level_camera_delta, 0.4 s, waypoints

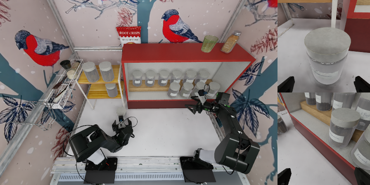R 352 641 459, -69 39 61, 67 1 75, 91. L -130 801 397, -19 28 94, 98 2 19, 91. Camera 883, 0 76 65, 100 0 0

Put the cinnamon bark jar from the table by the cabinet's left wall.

R500500500500500500501 L510497530504505494501
